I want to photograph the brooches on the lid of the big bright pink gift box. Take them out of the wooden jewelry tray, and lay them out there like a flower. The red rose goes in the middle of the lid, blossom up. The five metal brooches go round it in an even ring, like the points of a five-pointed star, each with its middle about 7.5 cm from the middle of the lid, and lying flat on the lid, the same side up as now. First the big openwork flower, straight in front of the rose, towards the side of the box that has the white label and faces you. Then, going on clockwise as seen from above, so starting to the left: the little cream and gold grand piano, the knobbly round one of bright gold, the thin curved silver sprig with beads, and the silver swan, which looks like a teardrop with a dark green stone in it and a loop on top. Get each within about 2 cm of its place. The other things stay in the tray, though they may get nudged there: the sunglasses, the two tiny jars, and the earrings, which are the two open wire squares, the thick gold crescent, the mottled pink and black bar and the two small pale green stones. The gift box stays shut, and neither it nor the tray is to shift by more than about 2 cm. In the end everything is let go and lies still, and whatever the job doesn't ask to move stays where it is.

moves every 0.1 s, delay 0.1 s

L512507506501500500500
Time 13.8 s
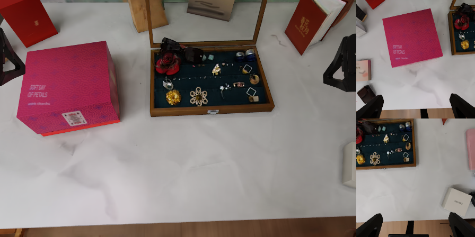C560 R564565305500590545600500500092 L428561306500587550600501499092

L523515511503500500500
L523514512503499500500
L522508515507497501500
L522503518510495501500
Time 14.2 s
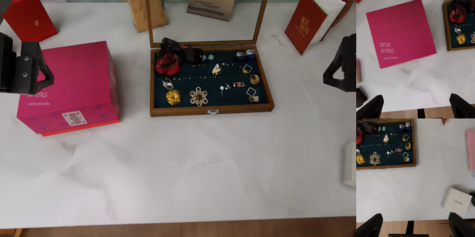C560 R564565305500590545600500500092 L435568308503589545600499494092

L528508520511495501500
L520504517510495500500
L519503519510493499500
L521502521511493499500
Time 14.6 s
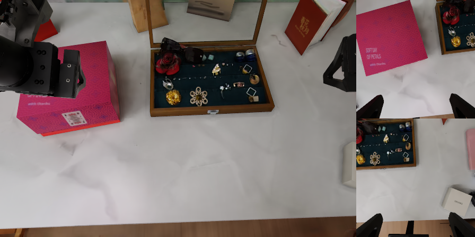C560 R564565305500590545600500500092 L445574312503588548600500494092

L528508523510494499500
L521505519509495499500
L520507522509494499493
L523510524508494499493
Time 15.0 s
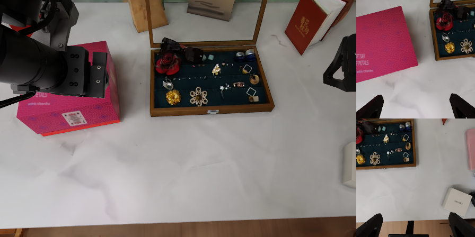C560 R564565305500590545600500500092 L453578315504585552600500494091

L531517526507495499500
L523512523506495498500
L522511523507495498500
L524510524508495498500
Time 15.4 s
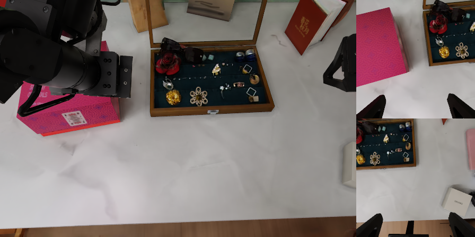C560 R564565305500590545600500500092 L463584320504584554600499495086

L531515526508496498500
L525513521507496498500
L524512522507495498492
L526511524508495497492
